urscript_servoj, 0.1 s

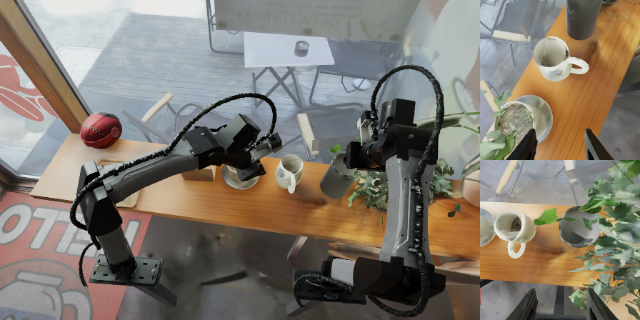R joints -8 74 92 -83 -6 -7, 264 -331 290, 45 3 -89, 0 -100 -4, 47. L joints -54 101 96 -46 3 13, 272 -77 225, 33 -54 -78, -91 -41 -10, 47. Camera -170 -44 888, 57 3 -82, 7 -100 1
servoj([-0.1474, 1.2837, 1.6125, -1.4403, -0.1025, -0.1188]) # right
rq_move(125) # right
servoj([-0.9364, 1.7650, 1.6675, -0.7949, 0.0554, 0.2240]) # left
rq_move(127) # left

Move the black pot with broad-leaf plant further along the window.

servoj([-0.1474, 1.2837, 1.6125, -1.4403, -0.1025, -0.1179]) # right
servoj([-0.9468, 1.7506, 1.6729, -0.7937, 0.0499, 0.2218]) # left
rq_move(125) # left
